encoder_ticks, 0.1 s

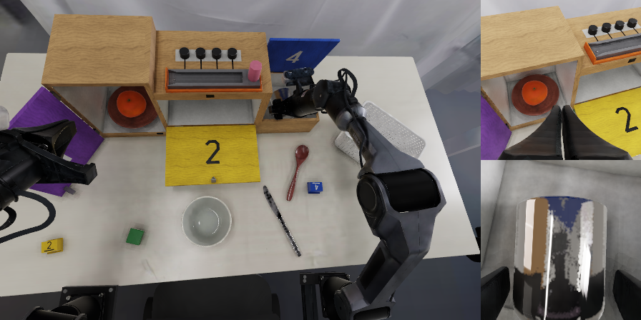R joints 7 127 -93 12 41 -12, 505 -224 57, 33 16 -93, 19 -98 -10, 82. L joints -13 60 -65 -5 45 5, 310 208 361, 79 -23 -57, -28 -96 0, 0. Camera 150 -6 707, 29 -10 -95, -5 -99 9
2125,3489,989,2190,2519,1906,82,1899,2727,1305,1990,2564,2103,0

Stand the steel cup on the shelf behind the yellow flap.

2125,3490,989,2191,2519,1906,82,1899,2727,1305,1990,2564,2103,0
